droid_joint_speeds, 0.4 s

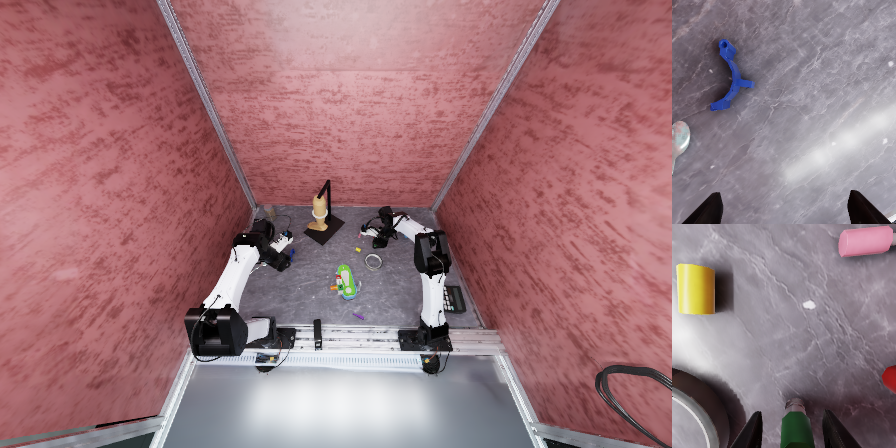R joints 13 127 99 -53 -14 -53, 438 -163 34, 9 25 -96, 92 -38 -2, 36. L joints 1 73 64 -66 11 31, 256 279 167, 26 -18 -95, -51 -86 2, 74. Camera -130 52 873, 64 0 -77, 1 -100 1

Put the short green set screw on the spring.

[0.00, 0.00, 0.00, -0.01, 0.00, 0.00, 1.00, 0.00, 0.00, 0.00, 0.00, 0.00, 0.00, 0.20]
